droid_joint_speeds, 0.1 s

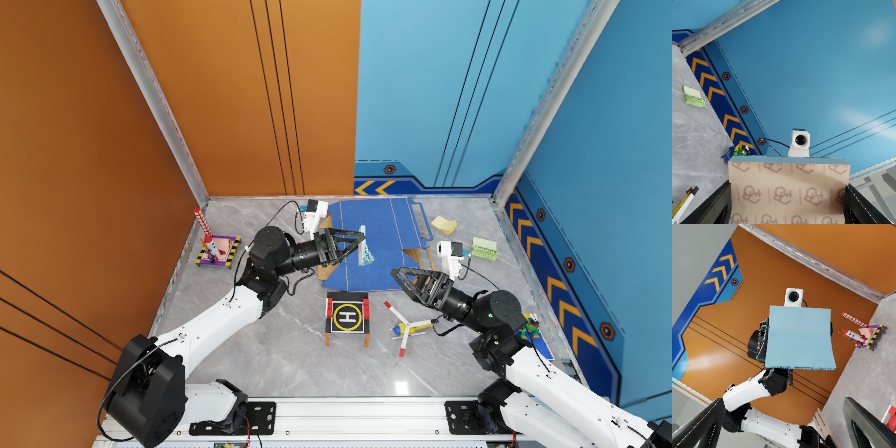R joints 31 46 22 41 -31 72, 207 -77 319, 43 87 24, 50 -1 -86, 89. L joints -30 75 49 34 45 -69, 278 9 338, 25 -96 10, -46 -3 89, 75. Camera -135 49 875, 65 1 -76, 0 -100 -1

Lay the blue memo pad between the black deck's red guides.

[0.00, 0.00, 0.00, 0.00, 0.00, 0.00, 0.04, -0.01, 0.00, -0.02, 0.05, -0.02, -0.03, 0.22]
